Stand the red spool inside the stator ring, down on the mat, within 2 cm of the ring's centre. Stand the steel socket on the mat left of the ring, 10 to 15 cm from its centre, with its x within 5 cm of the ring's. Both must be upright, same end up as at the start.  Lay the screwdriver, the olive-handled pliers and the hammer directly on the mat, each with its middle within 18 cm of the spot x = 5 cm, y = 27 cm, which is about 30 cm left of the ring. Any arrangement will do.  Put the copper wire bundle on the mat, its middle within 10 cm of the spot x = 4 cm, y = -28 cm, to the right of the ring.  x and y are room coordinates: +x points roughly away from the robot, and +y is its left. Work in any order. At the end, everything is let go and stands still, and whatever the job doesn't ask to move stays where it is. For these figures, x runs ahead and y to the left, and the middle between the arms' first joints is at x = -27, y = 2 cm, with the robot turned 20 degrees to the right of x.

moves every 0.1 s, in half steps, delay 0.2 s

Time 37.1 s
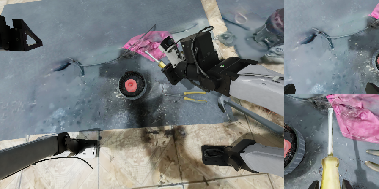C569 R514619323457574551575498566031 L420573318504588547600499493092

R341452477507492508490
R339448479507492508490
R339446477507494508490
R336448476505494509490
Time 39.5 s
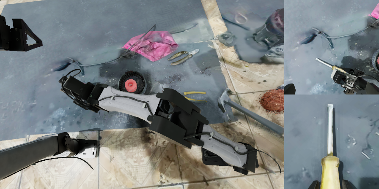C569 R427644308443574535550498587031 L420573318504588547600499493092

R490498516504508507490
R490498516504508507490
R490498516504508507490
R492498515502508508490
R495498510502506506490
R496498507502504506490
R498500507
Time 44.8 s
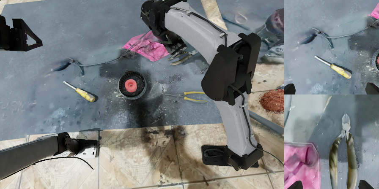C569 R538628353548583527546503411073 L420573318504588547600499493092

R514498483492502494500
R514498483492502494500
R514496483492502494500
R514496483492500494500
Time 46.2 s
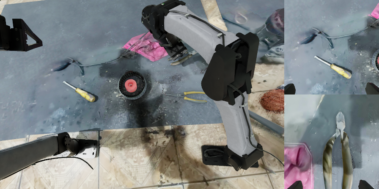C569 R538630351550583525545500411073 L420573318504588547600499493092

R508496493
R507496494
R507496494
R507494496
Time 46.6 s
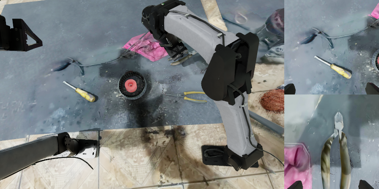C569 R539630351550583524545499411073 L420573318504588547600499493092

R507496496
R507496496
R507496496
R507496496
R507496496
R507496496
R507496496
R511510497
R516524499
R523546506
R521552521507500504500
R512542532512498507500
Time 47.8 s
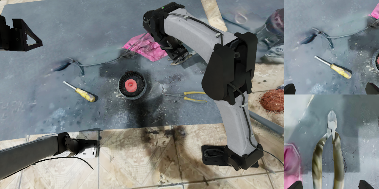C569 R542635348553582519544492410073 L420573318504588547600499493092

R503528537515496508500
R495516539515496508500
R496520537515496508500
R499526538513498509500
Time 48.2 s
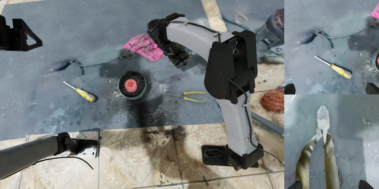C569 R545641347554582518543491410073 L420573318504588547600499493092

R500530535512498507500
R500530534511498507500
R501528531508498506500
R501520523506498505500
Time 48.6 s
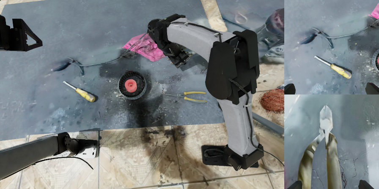C569 R545643349553582521544495410073 L420573318504588547600499493092

R491514517504496505500
R488514514503496503500
R489514512
R489514512
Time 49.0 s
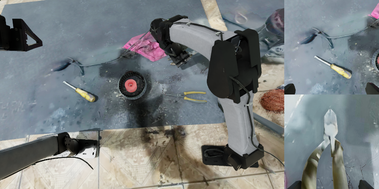C569 R546643351552582522543497410073 L420573318504588547600499493092

R489514512
R489514512
R489514512
R489514512
R490512509
R492506507
R493500504
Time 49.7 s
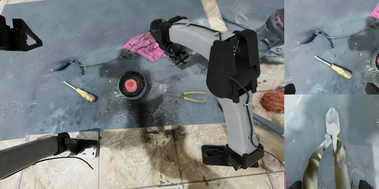C569 R546645352552582523543498410073 L420573318504588547600499493092

R494500502
R496500501
hold
hold
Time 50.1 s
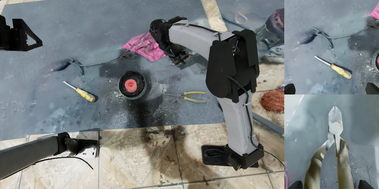C569 R546645352552582523544498410073 L420573318504588547600499493092

R496500501
R496500501
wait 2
R496500501
R496500501
hold
R496500501499498502491
R496500501499498502491
R496500501499500502482
R496500499501500502482
R496500499501500502482
R496500499501500502482
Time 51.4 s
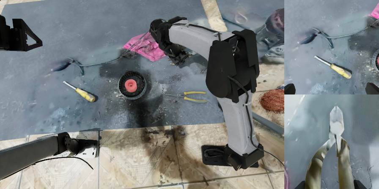C569 R546645352552582524544498410050 L420573318504588547600499493092

R498500501501500502482
R498500501501500502491
R498500501501500502491
R498482499501500502491
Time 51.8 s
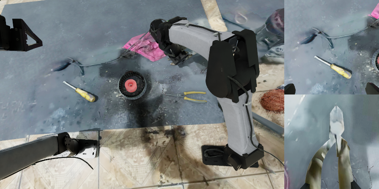C569 R546645352552582524544498410047 L420573318504588547600499493092

R495462497501498502490
R484422490501486502490
R473384481501474502490
R442352459501444502490
R414324442505420503490
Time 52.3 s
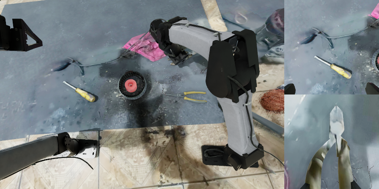C569 R545645352551583523547496412047 L420573318504588547600499493092

R396332433509402502490
R385358443514394504490
R385396451514392504490
R385418457514392504490
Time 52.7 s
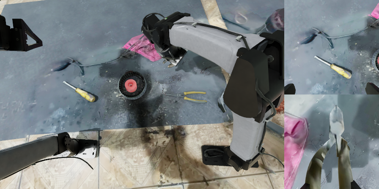C569 R532626340536585539580494441047 L420573318504588547600499493092

R375420464515390508490
R363410468519388513490
R350398474520388519490
R342394474521386521490
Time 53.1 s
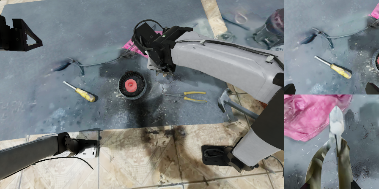C569 R517624330513587547599490492047 L420573318504588547600499493092

R334392476519386521490
R325388479518386524490
R311380488519386528490
R304392488516384525490
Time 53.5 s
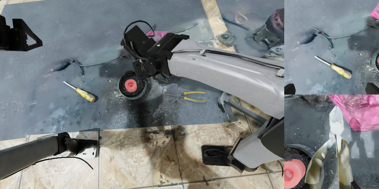C569 R497619324484589544589494545047 L420573318504588547600499493092

R307434476511382517490
R312460464507380515490
R329506459504392513490
R345538457504404513490
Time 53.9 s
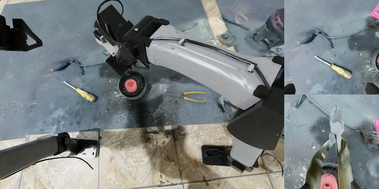C569 R465613327456586527548497587047 L420573318504588547600499493092

R385568459502430514490
R411578468503450516490
R435562480503468518490
R432540497508480527490
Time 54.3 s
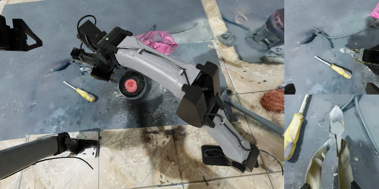C569 R452632322455589510520499598047 L420573318504588547600499493092

R433516505509488531490
R433502507509490531490
R435496507509492529490
R442500503507492525490
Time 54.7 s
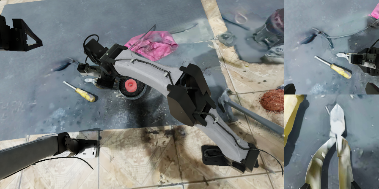C569 R449643322454588507515499599047 L420573318504588547600499493092

R450502500504494522490
R455504497504494520490
R459500496503494518490
R461498495503494516490
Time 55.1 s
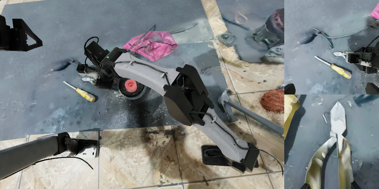C569 R447645323450586509514498599047 L420573318504588547600499493092

R460498493503494516490
R461498495503494516490
R461498495503494516490
R461498495503494516490
R461498495503494516490
R461498495503494516490
R461498495503494516490
R461498495503494516490
R461498495503494516490
R461496495503494516490
R461498495503494516490
R483502491497496509521
R502508485492498500521
R502508485492498500518
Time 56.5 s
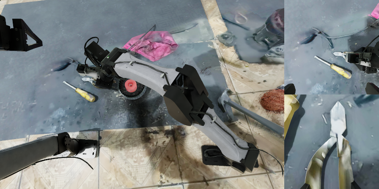C569 R446645323450586509514498599052 L420573318504588547600499493092

R506508484491498498500
R506508484491498498500
R506508484491498498500
R506508484491498498500
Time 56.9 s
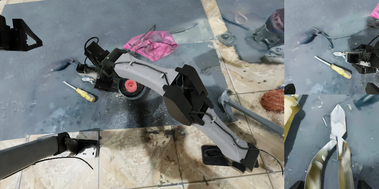C569 R446645323449586509514498599070 L420573318504588547600499493092

R506508484491498498500
R507490483491498498500
R511470480494498500500
R520426477496498501500
R527382473499500504500
R553336469502504506500
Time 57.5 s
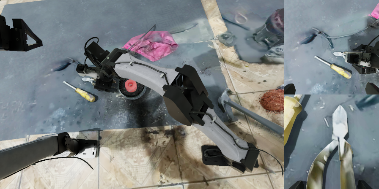C569 R446645322449586507513500599070 L420573318504588547600499493092

R569292473508510512500
R603288473510520512505
R626306481510530512505
R655364489507540504506
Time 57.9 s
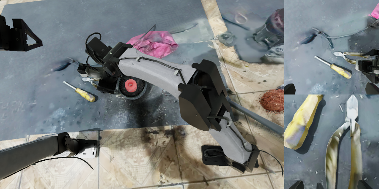C569 R457629314451587504513503599072 L420573318504588547600499493092

R674412502506550498500
R681444506505554494505
R676448508507558496500
R671442507510560497505
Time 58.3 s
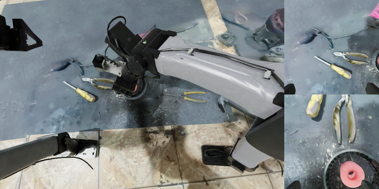C569 R484618307456590509530506595079 L420573318504588547600499493092

R673440505510562497500
R680446501507564494500
R688456494503568491500
R692464486499570490505
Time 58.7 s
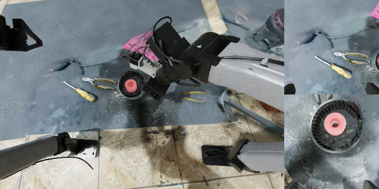C569 R512614304463591518554506584084 L420573318504588547600499493092

R694470479497572489505
R693472476495576489500
R693474469492576488500
R692478464490578488500
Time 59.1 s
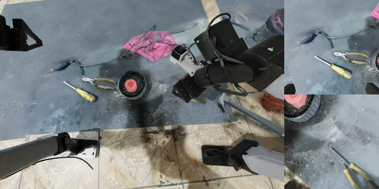C569 R541611301474593525580507559089 L420573318504588547600499493092

R690480460488580487500
R687480455486580489500
R681482450484580490500
R677478451486580489500
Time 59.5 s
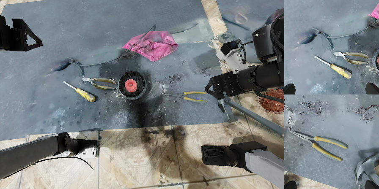C569 R571610297487596526598508518089 L420573318504588547600499493092

R670472455486578489500
R672470467488578489500
R678474474490580486500
R666490477489574484500
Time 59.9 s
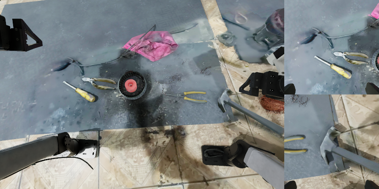C569 R599610291497598519595508469089 L420573318504588547600499493092

R655500481491568484500
R627512493494554481500
R609518503499542477500
R583512511505528475500
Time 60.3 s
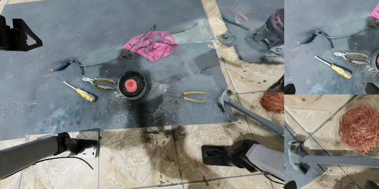C569 R620615286500600509578505438089 L420573318504588547600499493092

R564508512506520477500
R547500505504514480500
R537494499501512483500
R532488497501510483500
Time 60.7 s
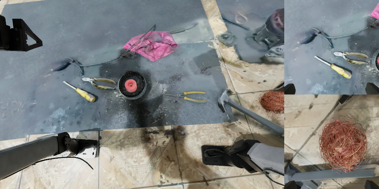C569 R626619288505599510573504432089 L420573318504588547600499493092

R529486493500510485500
R527486492500510485500
R527486492500510485500
R525486493500510485500
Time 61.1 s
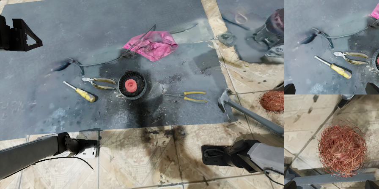C569 R627620289506599511573503432089 L420573318504588547600499493092

R525484493500510485500
R524484491498510486500
R524484491498508486500
R525484493500508485500
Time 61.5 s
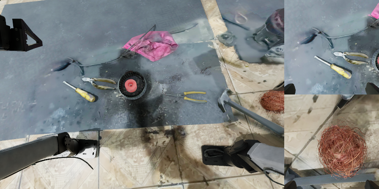C569 R627620289506599511573503431089 L420573318504588547600499493092

R525484493500508485500
R525484493500508485500
R529504491500508485500
R531524493498508486500
R536548494498508486500
R542560500500508485500
R545558505501506483500
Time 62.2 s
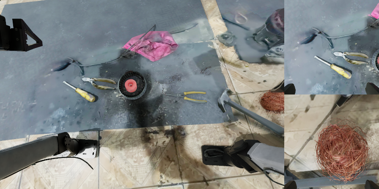C569 R627625288505599510572503431089 L420573318504588547600499493092

R549548510504506480500
R547530517507504481500
R542522521509504483500
R538512522510502484500
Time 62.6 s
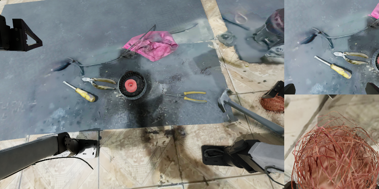C569 R629637286506600506571500429089 L420573318504588547600499493092

R534508521510502484500
R531500520509502487500
R529494519509502487500
R527490519509502489500
